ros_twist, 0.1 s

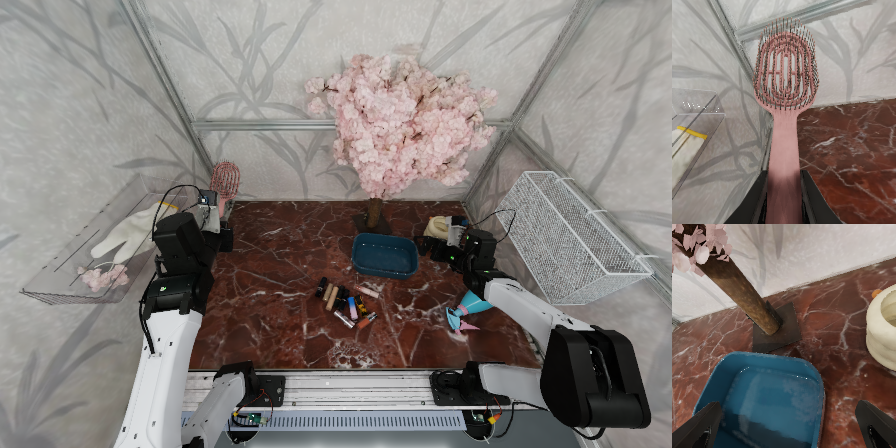R 395 -249 166, 82 35 -45, 14 -89 -44, 95. L 331 364 352, 93 21 -32, 11 -95 -29, 26. Camera -54 58 797, 64 0 -77, 0 -100 0

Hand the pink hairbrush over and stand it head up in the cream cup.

right_twist: {linear: {x: -0.013, y: 0.017, z: 0.039}, angular: {x: 0.23, y: 0.18, z: 0.03}}
right_gripper: {position: 0.095}
left_twist: {linear: {x: 0.033, y: -0.080, z: -0.041}, angular: {x: 0.20, y: -0.15, z: -0.38}}
left_gripper: {position: 0.000}
